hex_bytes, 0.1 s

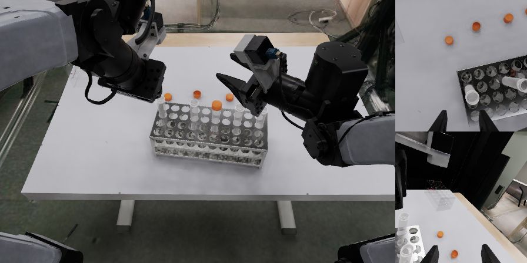R 58 348 399, -77 8 63, 57 -37 74, 45. L -94 388 381, 18 88 43, 93 -1 -36, 35. Camera 549, 0 81 59, 100 0 0

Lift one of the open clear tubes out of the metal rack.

7F67EF81C80E8287E58747FE8178207FD7FD80AA51
